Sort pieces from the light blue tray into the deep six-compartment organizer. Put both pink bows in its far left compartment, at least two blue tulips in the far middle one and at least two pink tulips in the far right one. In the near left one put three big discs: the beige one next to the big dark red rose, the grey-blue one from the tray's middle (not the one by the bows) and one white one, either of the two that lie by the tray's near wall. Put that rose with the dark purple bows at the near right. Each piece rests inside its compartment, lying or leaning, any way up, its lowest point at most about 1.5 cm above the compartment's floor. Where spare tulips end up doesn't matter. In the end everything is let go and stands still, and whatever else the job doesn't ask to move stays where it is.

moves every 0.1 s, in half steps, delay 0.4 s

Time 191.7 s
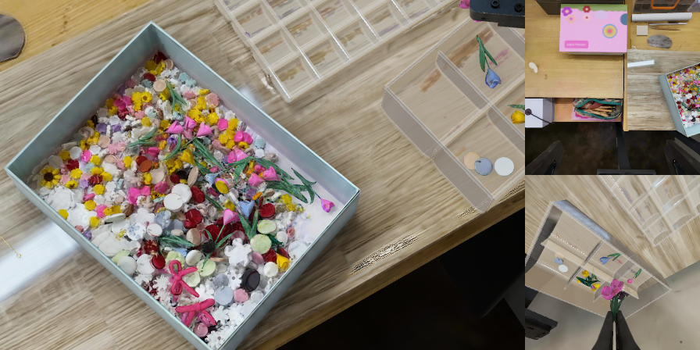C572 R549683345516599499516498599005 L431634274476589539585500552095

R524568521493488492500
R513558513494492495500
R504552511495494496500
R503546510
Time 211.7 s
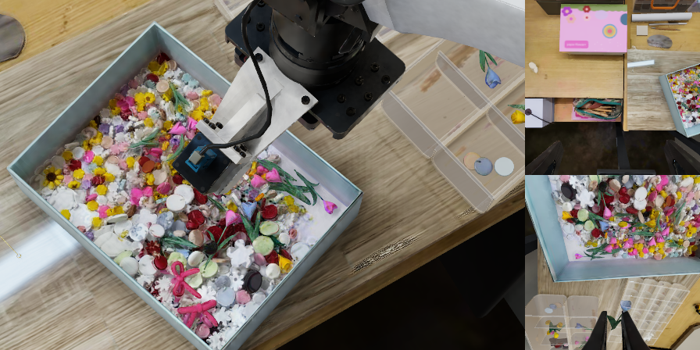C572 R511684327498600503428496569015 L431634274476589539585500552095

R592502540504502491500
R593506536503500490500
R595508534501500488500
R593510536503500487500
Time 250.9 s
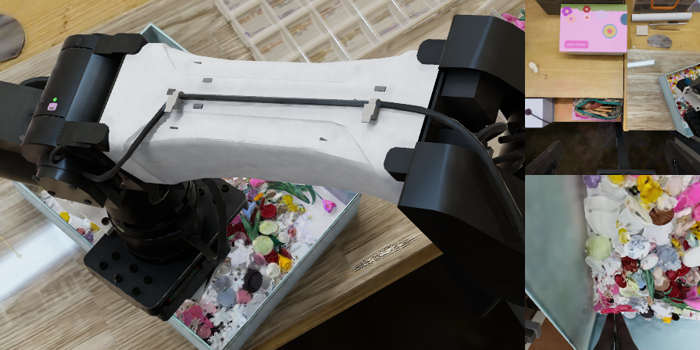C572 R489700296514596476561511579003 L431634274476589539586500552095

hold
R500490500
R500480500
R503450502
R504420505
R526418522502502501500
R553432536501506498500
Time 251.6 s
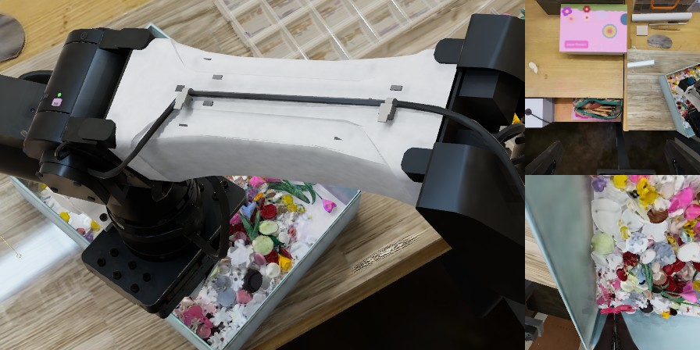C572 R489699296512596476560512579003 L431634274476589539586500552095

R573456543500508493500
R584482551501508488500
R587498551501506488500
R587504551503504490500
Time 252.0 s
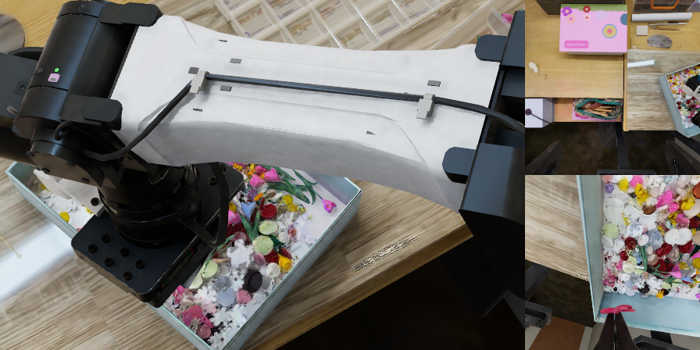C572 R489689297509597477560513579003 L431634274476589539586500552095

R559502538502502494500
R557500541504502495500
R560502543505502496500
R575506550504502495500
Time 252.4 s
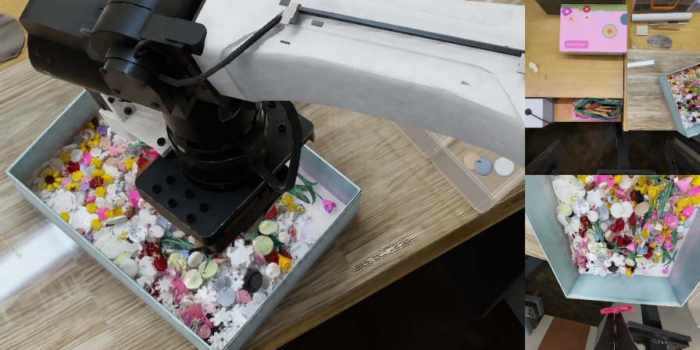C572 R500685305510597477566510574003 L431634274476589539586500552095

R556504542
R553504546504500498500
R558506546504500498500
R571506552505502496500
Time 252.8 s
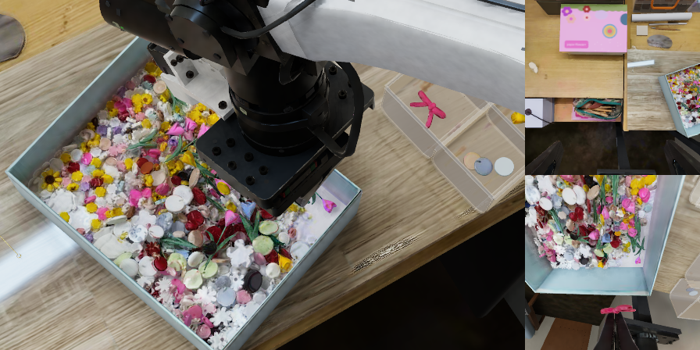C572 R510685311512597478569508572003 L431634274476589539586500552095

R554504544
R553504543506500499500
R558508546504500498500
R571510552504502498500
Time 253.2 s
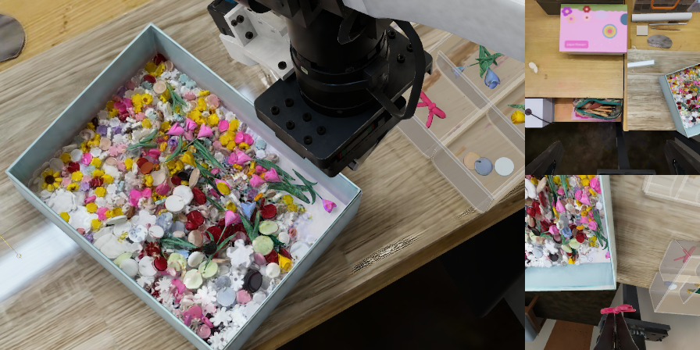C572 R519685317512597479572506569003 L431634274476589539586500552095

R554508544
R540532533504498498500
R528554526504496498500
R526568525
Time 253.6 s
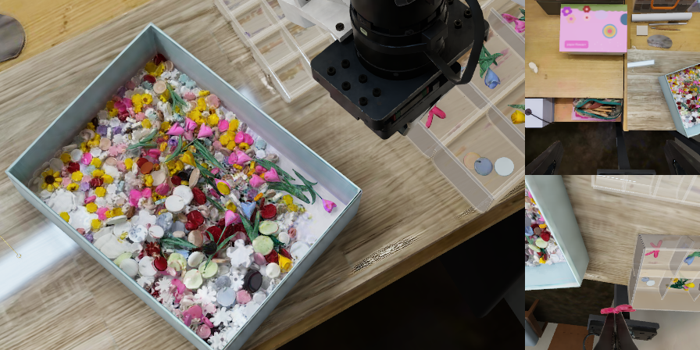C572 R528685324512597480575504566003 L431634274476589539586500552095

R519554527
R508552526
R501554518
R503558510
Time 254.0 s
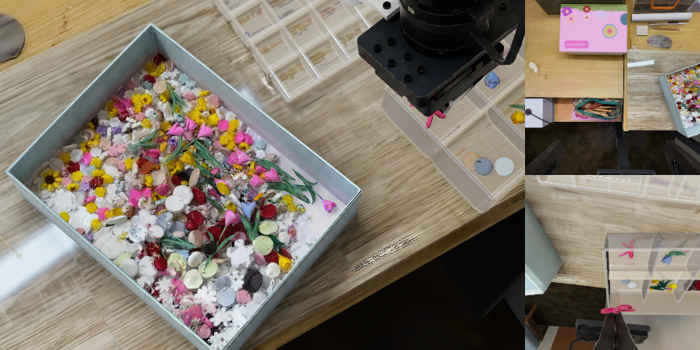C572 R535688328512597481577503564003 L431634274476589539586500552095

R504554508
R504546508
R503540510
R505538506
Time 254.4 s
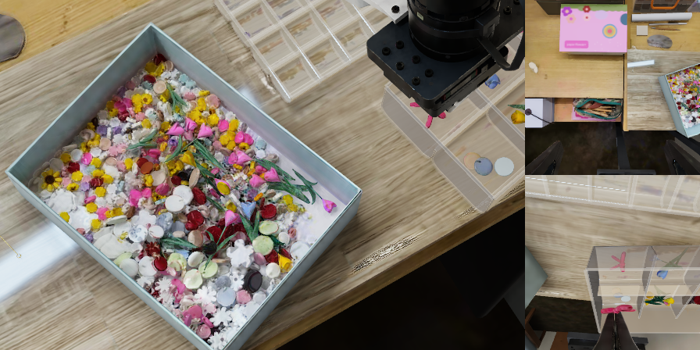C572 R537694331511598484577502564003 L431634274476589539586500552095

R505536504
R506536502496498495500
R506536502496498495500
R507532500495498496508
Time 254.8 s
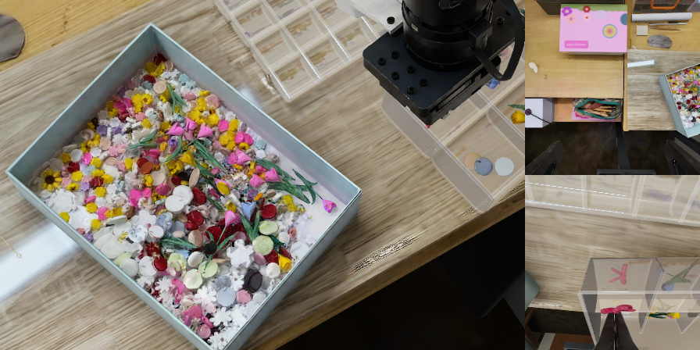C572 R536698331511598484576502565003 L431634274476589539586500552095

R507526500495500496508
R507522500495500496505
R507520500495498496500
R508520499494498495500
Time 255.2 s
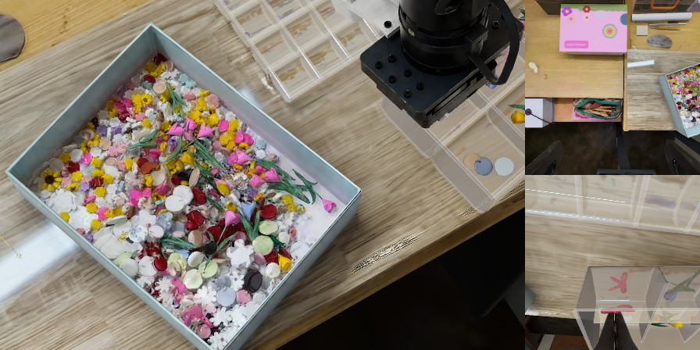C572 R536701332511598485576502565004 L431634274476589539586500552095

R508520499494500495500
R508520499494500495500
R508518499495500496500
R508518499495500496500
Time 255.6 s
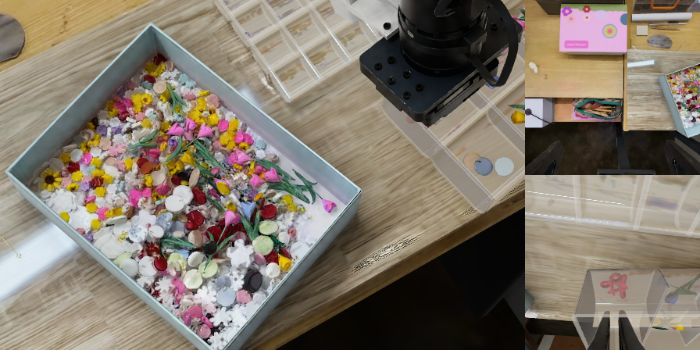C572 R536701332511598485576501565010 L431634274476589539586500552095

R508518499495500496500
R508518499495500496500
R508518499495500496500
R508518499495500496500
R508516499495498496500
R506512499
R503504500
hold
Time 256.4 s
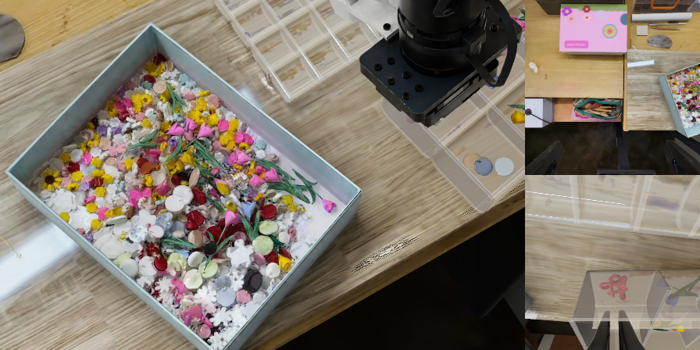C572 R536702332511598485576502565010 L431634274476589539586500552095

hold
R502490501
R500480500
R500450500
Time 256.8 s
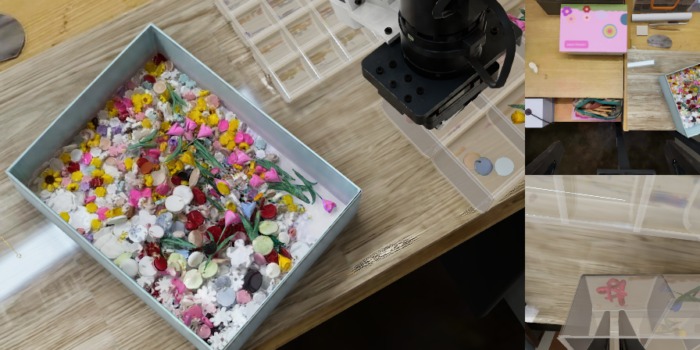C572 R537704332513598483576502565010 L431634274476589539586500552095

R500420500
R496386499505500504535
R492364491506500505535
R490374477517500513519
R487396467524500521500
R483418457529502525500
R476432456531502529500
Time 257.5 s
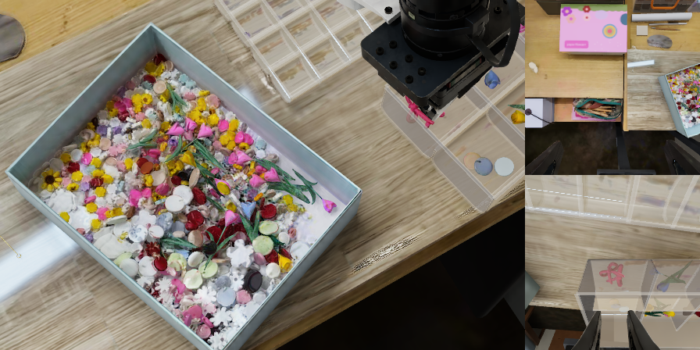C572 R536695333512598483576502565035 L431634274476589539586500552095

R470444467531504529500
R467452477531504529500
R470462490525506524500
R474472495518506519500
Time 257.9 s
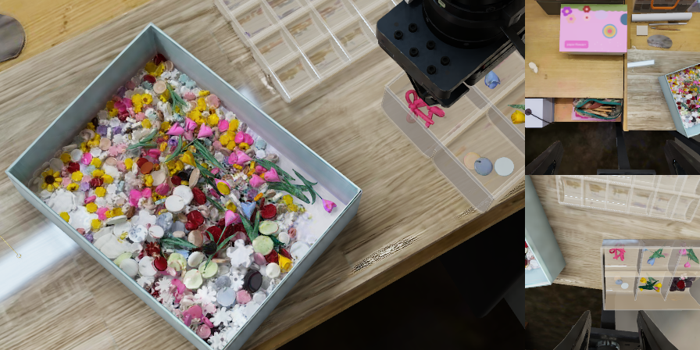C572 R535679329502600497575500566045 L431634274476589539586500552095

R480480503513506513500
R485486503508504509500
R489488504507504508500
R489488504507504508500
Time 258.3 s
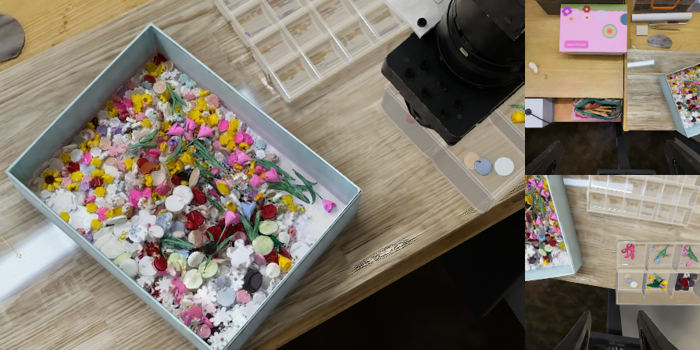C572 R532673324491599509575500567045 L431634274476589539586500552095

R489488504507502508500
R492488504507502508500
R492488504507502508500
R490488503507502508500
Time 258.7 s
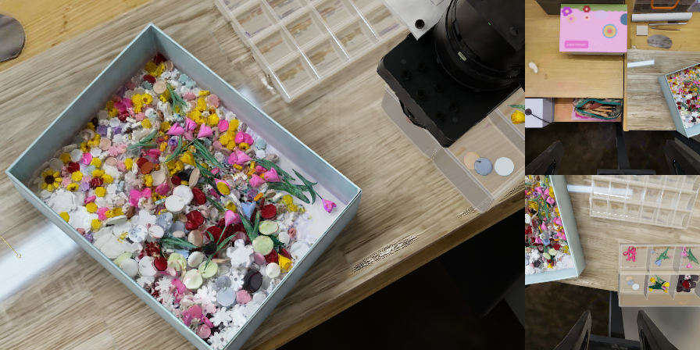C572 R531672324490599511575500566045 L431634274476589539586500552095

R490486503507502508500
R490486503507502508500
R490486503507502508500
R490486503507502508500
